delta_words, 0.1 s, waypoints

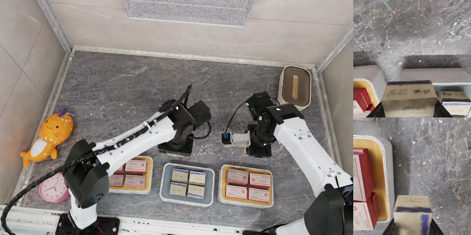R 267 788 282, 0 100 0, 9 0 100, 36. L 14 784 275, -2 100 1, 99 2 -14, 51. Camera 917, 2 89 45, 100 -2 0

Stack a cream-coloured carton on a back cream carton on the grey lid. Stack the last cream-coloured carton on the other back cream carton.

R right 0 tipaway 0 close 16 L right 10 up 10 near 52 ccw 3 close 16
